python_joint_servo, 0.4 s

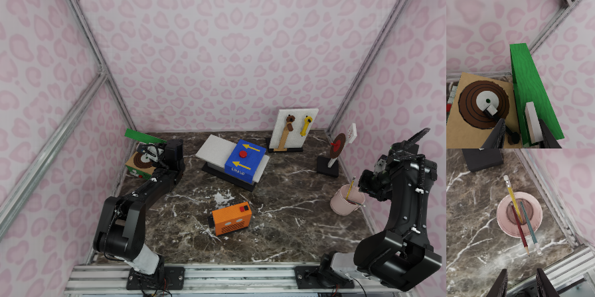R joints -33 79 84 -80 0 1, 232 -448 227, 22 -14 -97, -54 -84 0, 31. L joints -12 91 55 13 -54 -55, 442 349 217, 71 67 -24, 66 -49 58, 35. Camera -111 64 887, 64 -1 -77, -1 -100 0
right.servo_j([-0.577, 1.372, 1.471, -1.395, 0.001, 0.012])
right.gripper.move(0.031)
left.servo_j([-0.213, 1.590, 0.967, 0.234, -0.935, -0.960])
left.gripper.move(0.035)

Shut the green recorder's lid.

right.gripper.move(0.030)
left.servo_j([-0.157, 1.475, 0.627, 0.547, -0.829, -1.325])
left.gripper.move(0.030)
